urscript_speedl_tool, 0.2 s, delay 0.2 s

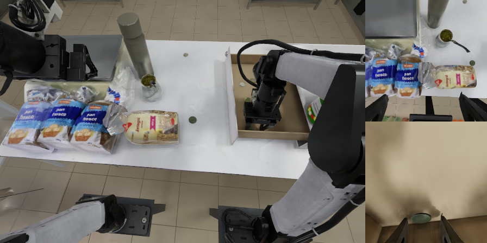R 230 529 234, 3 97 -25, 99 -7 -13, 40. L -240 253 244, 3 88 47, 100 -1 -6, 92. Camera 566, -3 90 44, 100 3 0

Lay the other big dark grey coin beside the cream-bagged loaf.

speedl(in_tool([-0.002, -0.001, 0.002, 0.00, 0.00, 0.00]), a=5) # right
rq_move(144) # right
speedl(in_tool([0.000, 0.000, 0.000, 0.00, 0.00, 0.00]), a=5) # left
rq_move(0) # left
